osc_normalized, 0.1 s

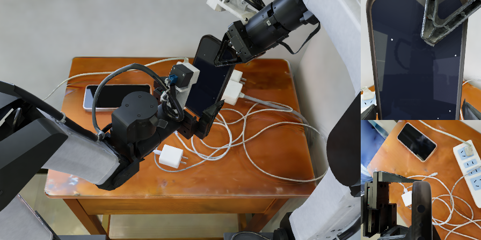R 322 -102 228, 11 57 -82, 66 -66 -37, 15. L 300 -66 154, 71 -70 -11, -70 -71 3, 91. Camera -114 -1 699, 54 -3 -84, -2 -100 3

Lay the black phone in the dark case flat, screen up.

[0.000, 0.000, 0.000, 0.000, 0.000, 0.000, 1.00, 0.007, -0.008, -0.004, 0.000, 0.000, 0.000, -1.00]
